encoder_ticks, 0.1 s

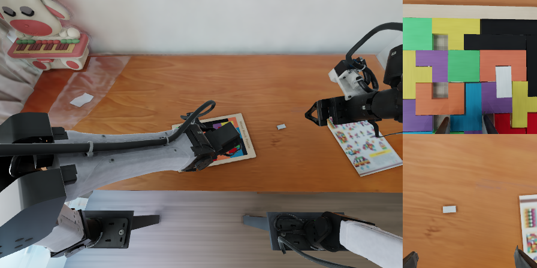R joints -12 76 60 -49 -10 -20, 310 -343 151, 44 9 -89, 19 -98 -1, 92. L joints -60 113 69 -38 -23 -70, 246 18 19, 42 7 -91, 20 -98 2, 29. Camera 53 -1 558, 42 1 -91, 1 -100 0
1912,2918,2730,1493,1933,1821,92,1364,3329,2834,1621,1788,1253,29

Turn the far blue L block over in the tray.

1912,2918,2730,1493,1933,1821,91,1366,3324,2830,1621,1788,1253,22
